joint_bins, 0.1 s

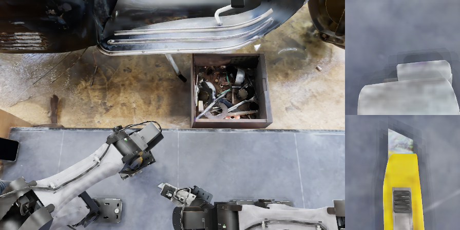R joints 90 67 28 -25 17 23, 42 -27 39, 28 41 -87, 89 -46 7, 28. L joints -46 81 45 -55 0 -77, 145 126 37, -2 3 -100, 51 -86 -4, 66. Camera 50 -4 881, 30 2 -96, 1 -100 -1

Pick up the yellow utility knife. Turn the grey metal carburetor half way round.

120 133 125 142 124 121 0 128 130 125 133 128 116 71
